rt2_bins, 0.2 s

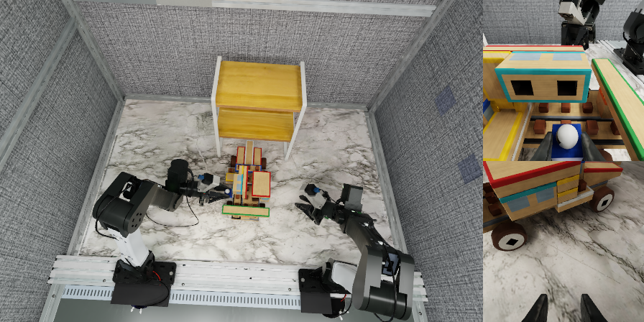R 251 -213 73, 43 72 -54, 86 -51 0, 31. L 263 50 94, -2 -99 -16, -100 1 1, 24. Camera -91 0 981, 48 0 -88, 4 -100 2

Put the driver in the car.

0 128 128 128 128 128 128 173 129 117 126 128 127 128 255
